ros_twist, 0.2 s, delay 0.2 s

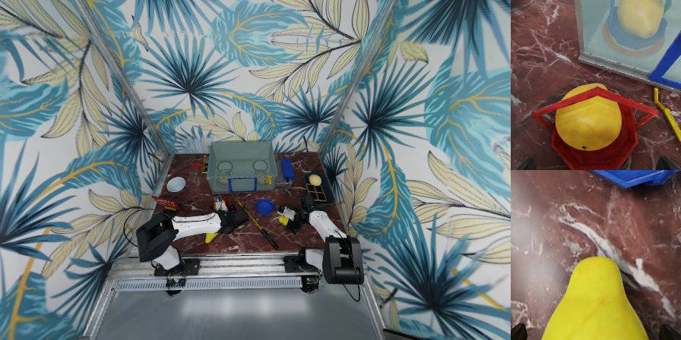R 205 -256 35, 18 35 -92, 89 -46 0, 92. L 260 111 94, 75 29 -60, 39 -92 3, 85. Camera -105 -34 923, 60 -4 -80, -3 -100 3

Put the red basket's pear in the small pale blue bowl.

right_twist: {linear: {x: 0.000, y: 0.000, z: 0.000}, angular: {x: 0.00, y: 0.00, z: 0.00}}
right_gripper: {position: 0.093}
left_twist: {linear: {x: -0.003, y: -0.030, z: 0.017}, angular: {x: -0.02, y: -0.03, z: 0.00}}
left_gripper: {position: 0.086}
